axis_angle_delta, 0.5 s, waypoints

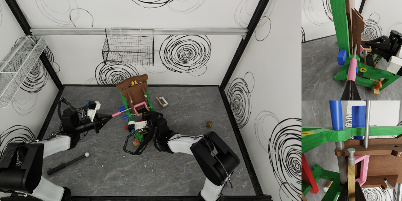R 404 -28 162, 86 44 -26, 23 12 97, 8. L 368 144 172, 52 -83 -19, -79 -55 27, 3. Camera -125 -53 897, 64 -1 -77, -1 -100 1

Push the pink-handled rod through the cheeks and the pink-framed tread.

right position: 0.0 -0.1 0.0; rotation: 0.01 -0.12 0.99 0.6; gripper: 0.0
left position: 0.4 -0.3 0.4; rotation: 0.02 -0.92 0.38 0.8; gripper: 0.3
